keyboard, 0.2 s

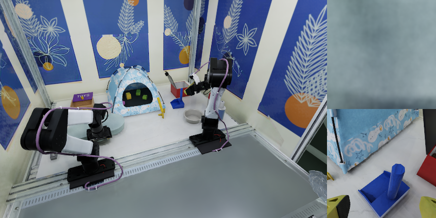R 161 524 1045, -77 45 46, 51 -1 86, 65. L -342 651 694, -16 90 40, 92 -1 39, 62. Camera 670, 0 55 84, 100 0 0

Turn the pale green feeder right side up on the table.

R> a11 r7 s17 k9 e1 L> r9 s8 k2 x41
